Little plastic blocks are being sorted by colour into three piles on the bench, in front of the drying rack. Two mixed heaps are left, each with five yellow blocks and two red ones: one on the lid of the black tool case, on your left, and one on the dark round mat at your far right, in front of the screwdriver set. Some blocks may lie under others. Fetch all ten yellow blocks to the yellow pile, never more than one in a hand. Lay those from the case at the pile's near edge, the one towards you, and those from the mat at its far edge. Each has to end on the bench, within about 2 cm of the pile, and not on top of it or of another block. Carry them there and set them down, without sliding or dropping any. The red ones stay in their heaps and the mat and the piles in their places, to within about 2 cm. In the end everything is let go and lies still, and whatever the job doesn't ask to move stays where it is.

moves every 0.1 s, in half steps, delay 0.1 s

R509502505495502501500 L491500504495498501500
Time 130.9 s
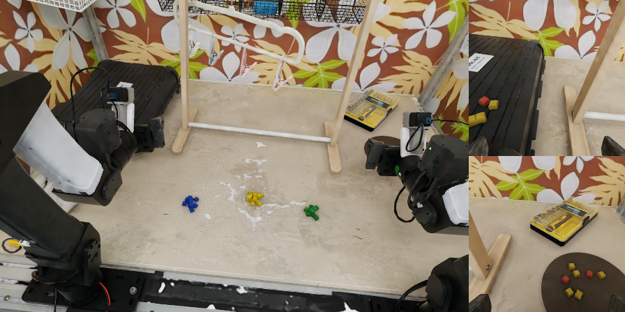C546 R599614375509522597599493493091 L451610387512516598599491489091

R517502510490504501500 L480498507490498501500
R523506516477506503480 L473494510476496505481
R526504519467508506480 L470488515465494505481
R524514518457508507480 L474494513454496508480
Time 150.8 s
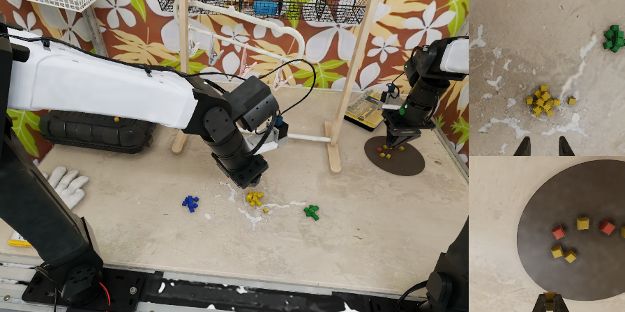C546 R608626384498600507600501509007 L516618346536591522557498418024

R458470444514488499500 L415478523498466508500
R457468446514488499500 L419474525499468506500
R452468447514490499500 L419472525499468506500
R449470448513492501500 L417472524498468508500
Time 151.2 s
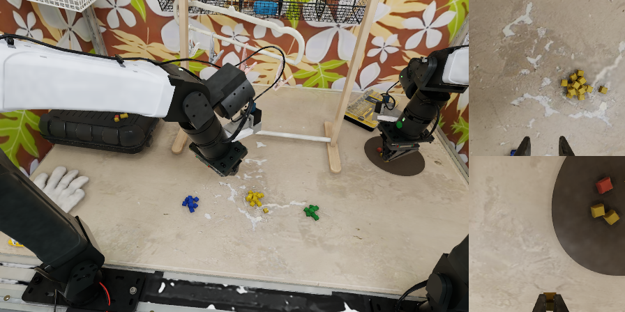C546 R599626370498600508599501516007 L503616352529592527572497430024

R448474450512494500500 L421472522498470508500
R446476453512494500500 L420470523499470506500
R442480453509496500500 L422464527500470504500
R441484455509496500500 L428462530501470503500
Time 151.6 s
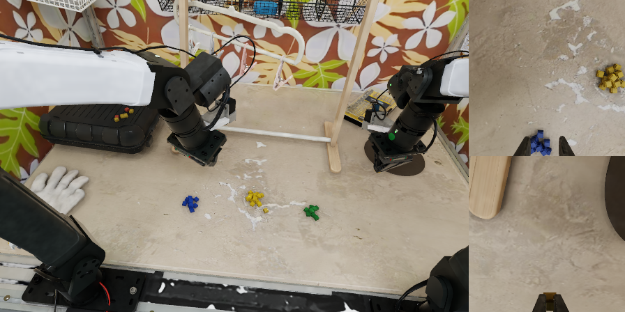C546 R590625360497600509598501522007 L491614356522594528582498443024

R436484459509498500500 L429460531501470503500
R434486462509498500500 L431460532501470503500
R434486467510500499500 L432462530501472503500
R432488475510500499500 L432464530501472503500
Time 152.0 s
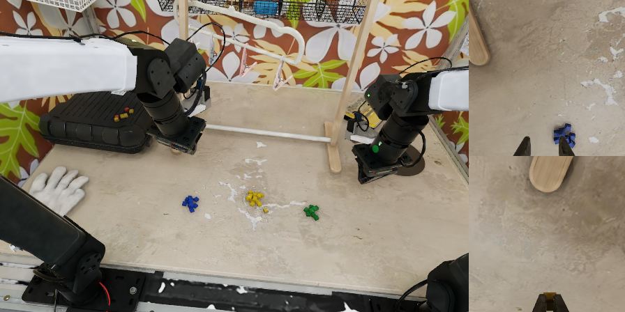C546 R579625353496600508596502527007 L481612361516594529589498455024

R430490478509502500500 L431466532499472502500
R429490483511502501500 L434470531499472502500
R428490489511502501500 L435474534498474503500
R425490494509502500500 L436482532495474504500
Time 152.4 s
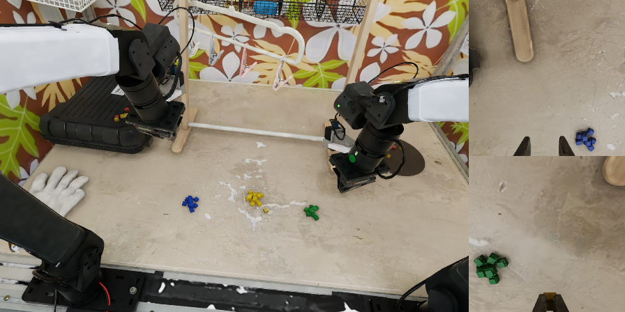C546 R565627346496600508595502532007 L468608368510595531596498473024

R424492500509504500500 L436484532494474503500
R421492510506504501500 L436484532495474501500
R416488519510504503500 L436484535496474502500
R414484525510502503500 L439484534496474502500
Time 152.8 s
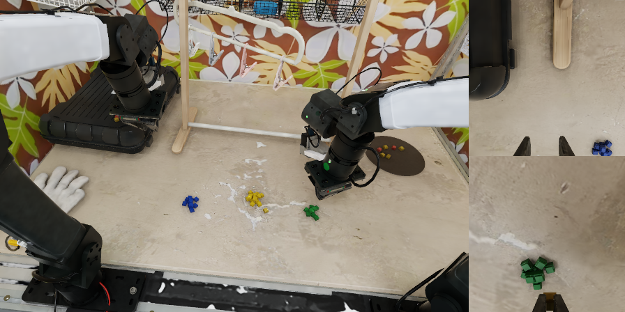C546 R554628343496600507594501535007 L458607374505595529599499487024

R413484527510500503500 L440486537495474501500
R414484529508500502500 L437486538495474501500
R417484529509500500500 L438486536496472500500
R416482530509500500500 L439488534496472500500
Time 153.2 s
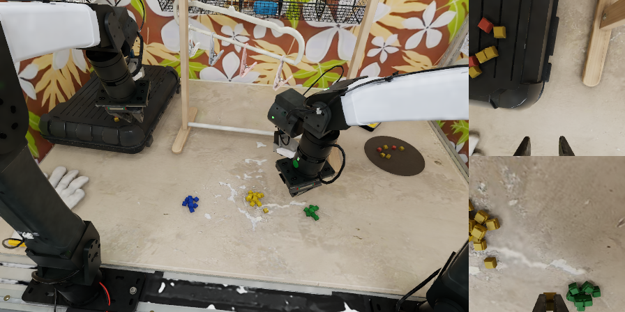C546 R537629345495600508593502538007 L447607382500596527600499503024

R422482532509500500500 L443488532496472500500
R433482529506500501500 L448488530496474500500
R453482522 L459490523496480500500
R466488520504498498500 L468494516497484501500
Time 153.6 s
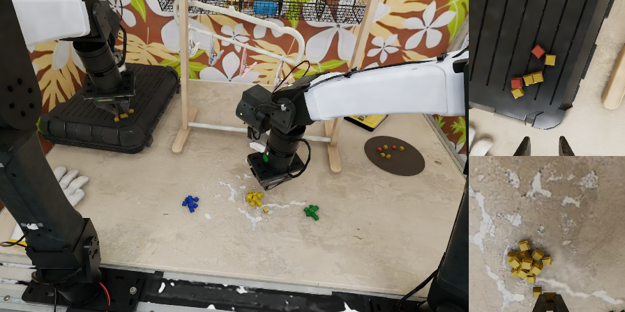C546 R524629349493599510592502540007 L437607388497597526599499517024

R472490516 L474500513497488501500
R475494516 L477502512497490501500
R479494513504498498500 L479500513497492501500
R483490513 L481498512499492502500
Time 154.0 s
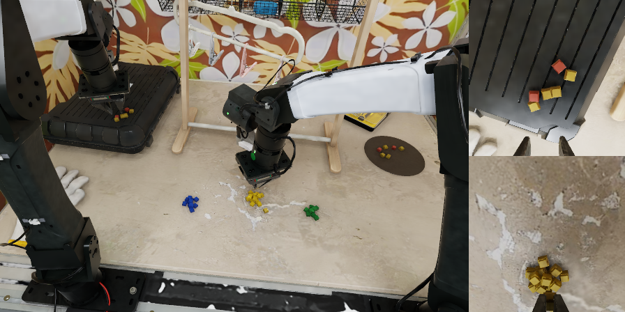C546 R518630351493599510591502541007 L433609390496597524597499523024

R485488514505498499500 L484494512499494502500
R490492513 L489498507
R494496510 L492502507
R497500510 L495506504
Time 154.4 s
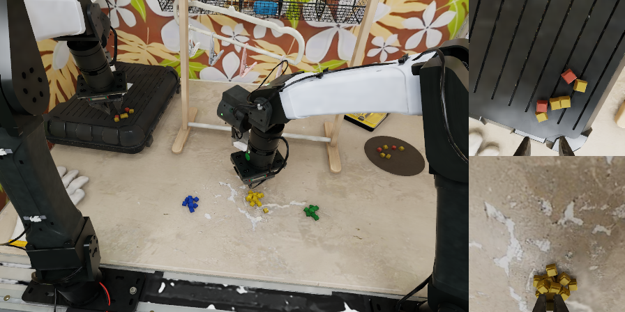C546 R516631351493599510591502541007 L431610392496597523597499525024

R499498511 L496504502
R499496511 L498504499
R500494509 L499504495
R500494509 L499504495
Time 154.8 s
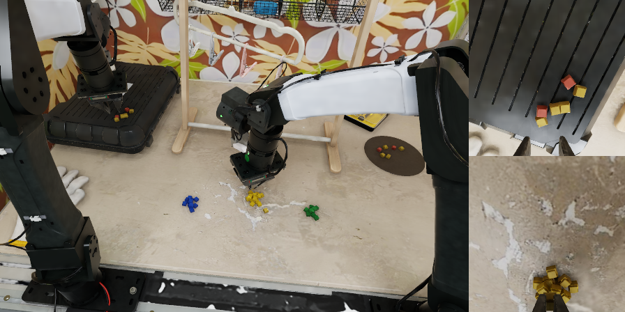C546 R516632351494599509591502542007 L431610393495597524597498525024

R500494509 L499504495
R500494509 L499504495
R500494509 L499504493
R499494506 L499502495
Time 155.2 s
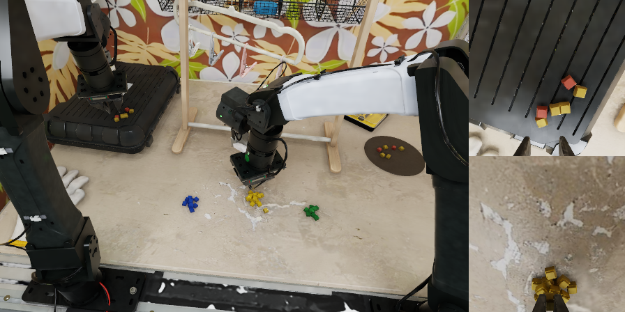C546 R516632352494599510591501541007 L431610393495597524597498525024

R497494505 L499502495
R498494503 L499502495
R496494502 L498500496
R496494502
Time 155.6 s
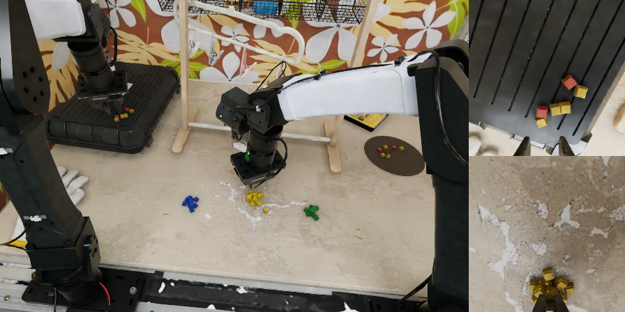C546 R517632352495599511591500541007 L431610393495597524597498525024

R496494502
R497496501
hold
hold
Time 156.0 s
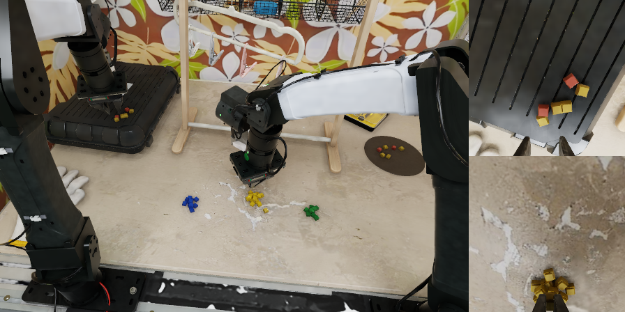C546 R516631353495599512591500541007 L431610392495597523597499526024

hold
R500502504 L500510500
R500506509 L500522500
R496510516 L499528497
R494514519 L498522503
R492518523 L498512508
R493518521 L497504510506500501500
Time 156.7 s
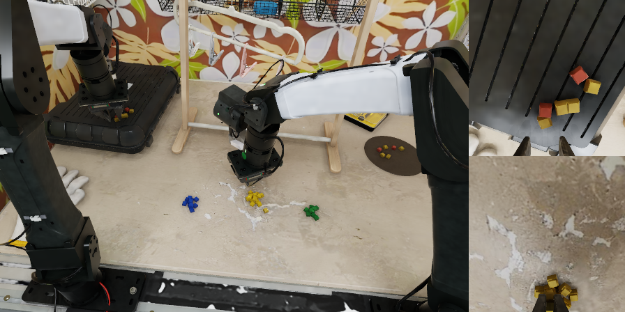C546 R514631354494599512591500542007 L431614390495598520597500526024

R495518518 L497502510
R498518515 L498500508
R502520513 L498498508
R503522511 L499498506
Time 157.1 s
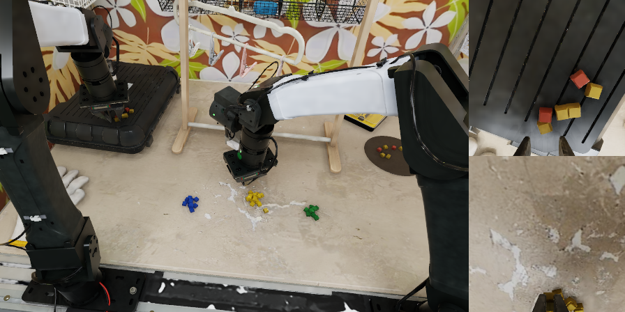C546 R513633356494599512591500542007 L431615391495598521597500526024

R506518510 L499500506
R506512510 L498504503
R507510508 L498506503
R508510507 L499506502
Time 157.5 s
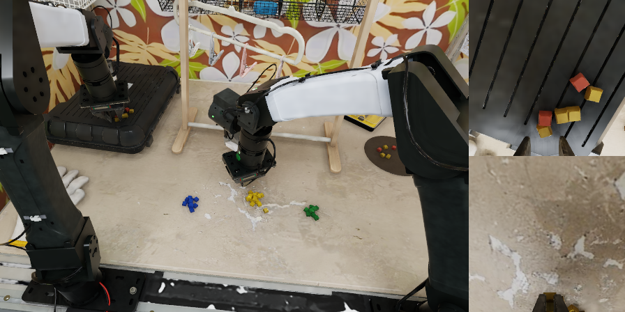C546 R512635356494599512591500542007 L431616391495597522597499526024

R508514507 L499504502
R508516507 L499504502
R507518504
R506518501
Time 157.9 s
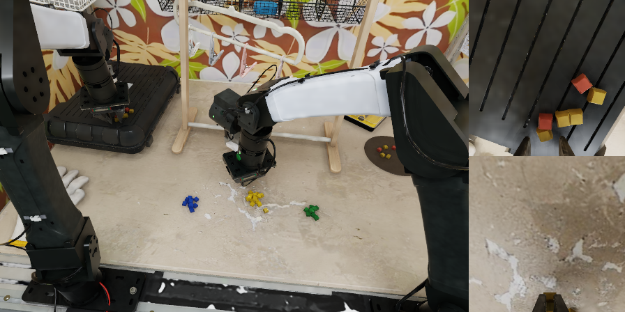C546 R512635357494599512591500542007 L431617391495597522597499526024

R507516499
R510518499
R511518497
R511518497
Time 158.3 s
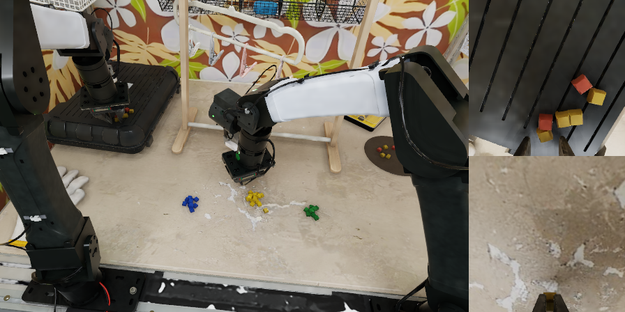C546 R511635358493599513591501542007 L430617391494597523597499526024

R512518495495500497500
R512518495495500497500
R512514495
R507508495
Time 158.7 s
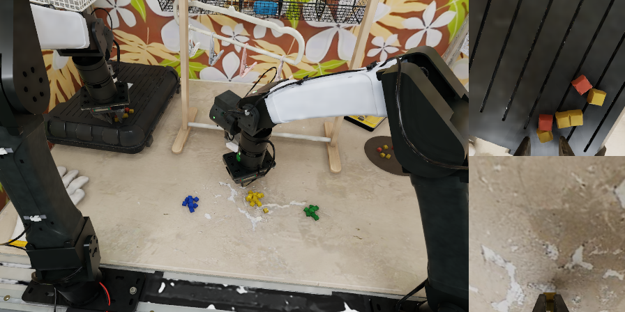C546 R512637358493599513591501542007 L430617391494597523597499526024

R502502497
hold
hold
hold
